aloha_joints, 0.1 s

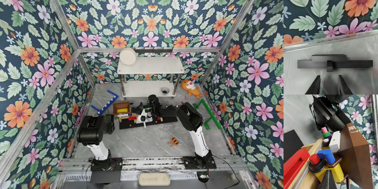R joints 39 128 77 33 -56 -87, 335 142 128, -12 98 -18, 32 21 92, 0. L joints 1 98 23 14 -58 -59, 253 454 28, 23 86 -45, 97 -26 0, 31. Camera -125 84 908, 63 -1 -78, -2 -100 0
[0.018, 1.716, 0.394, 0.244, -1.016, -1.030, 0.32, 0.684, 2.234, 1.338, 0.572, -0.984, -1.510, 0.00]

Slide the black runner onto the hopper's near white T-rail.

[0.044, 1.742, 0.395, 0.342, -0.994, -0.963, 0.34, 0.684, 2.234, 1.338, 0.572, -0.984, -1.510, 0.00]
